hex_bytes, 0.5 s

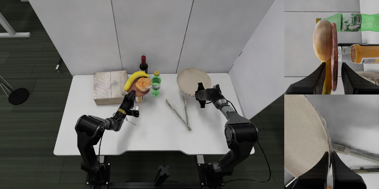R 317 912 547, -5 87 49, 7 49 -87, 5. L -70 864 536, 43 4 90, -2 100 -3, 27. Camera 1054, -2 85 52, 100 2 0

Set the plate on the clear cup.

88A78084A80083086FFFF800800800800800800B79
